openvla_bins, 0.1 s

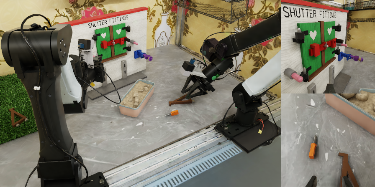R 174 0 845, -71 65 26, -27 -59 76, 33. L -148 -123 804, 30 -62 73, 95 17 -25, 0. Camera 545, 0 -83 -56

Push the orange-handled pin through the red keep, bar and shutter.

128 130 128 128 127 128 94 128 128 128 128 128 128 0
